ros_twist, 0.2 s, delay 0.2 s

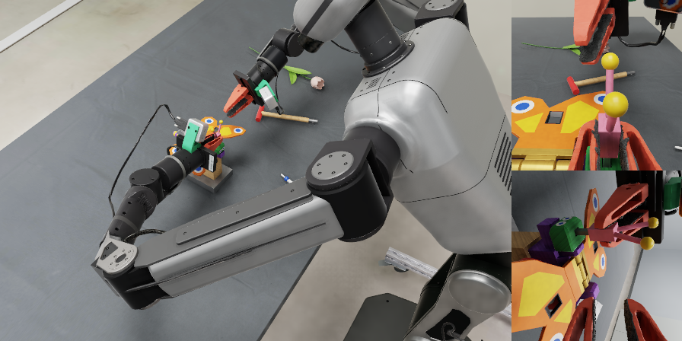R 406 -66 191, 21 90 -38, 19 35 92, 17. L 393 13 164, -7 -98 -19, -100 7 -1, 11. Camera -115 694 983, 34 -58 -74, -86 -50 0

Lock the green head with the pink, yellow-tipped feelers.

right_twist: {linear: {x: 0.000, y: 0.000, z: 0.000}, angular: {x: 0.00, y: 0.00, z: 0.00}}
right_gripper: {position: 0.018}
left_twist: {linear: {x: 0.001, y: 0.000, z: -0.010}, angular: {x: 0.00, y: 0.00, z: 0.00}}
left_gripper: {position: 0.000}
